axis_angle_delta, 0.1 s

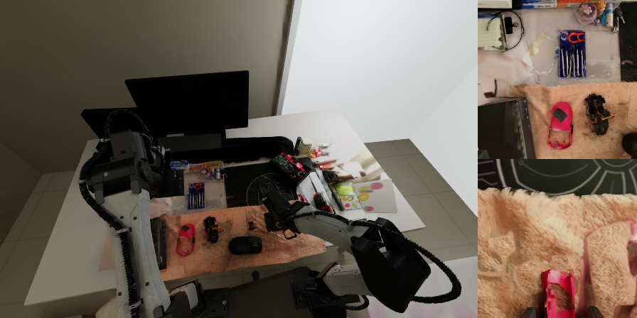R 242 -93 15, 33 1 -94, 7 -100 1, 35. L 270 258 299, 46 1 -89, 0 -100 -1, 94. Camera -49 63 804, 62 -4 -79, -9 -100 -2

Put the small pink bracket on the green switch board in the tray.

right position: -0.1 0.1 0.0; rotation: 0.94 0.21 -0.29 0.5; gripper: 1.1
left position: 0.0 0.0 0.0
